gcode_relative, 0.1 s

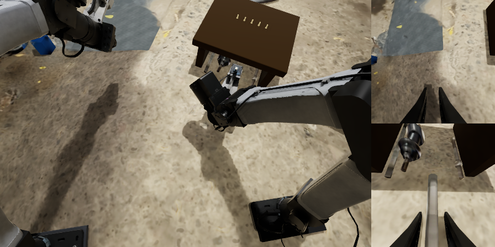R 357 -220 211, 60 -41 -69, -51 -86 7, 44. L 518 125 319, 52 -23 -82, -41 -91 0, 23. Camera 58 -2 745, 38 -12 -92, -14 -99 7

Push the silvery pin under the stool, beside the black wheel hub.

T1 G91 G1 X-5.1 Y3.8 Z0.3 A-1.9 B-3.1 C0.3 S44.3
T2 G91 G1 X0.0 Y0.0 Z0.0 A0.0 B0.0 C0.0 S24.1
